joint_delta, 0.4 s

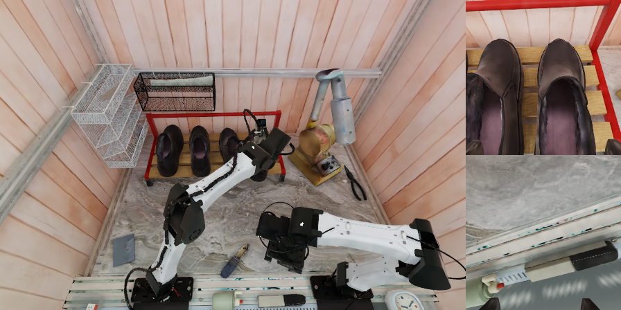R joints 71 79 64 -73 -10 93, 48 -80 131, -16 8 -98, -38 -93 -1, 60. L joints -49 120 118 -46 -38 -33, 432 -28 252, 82 2 -58, 1 -100 -2, 91. Camera -120 78 871, 64 -2 -77, -1 -100 1

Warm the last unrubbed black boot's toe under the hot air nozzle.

R500500500500500500499 L492535548492522504501
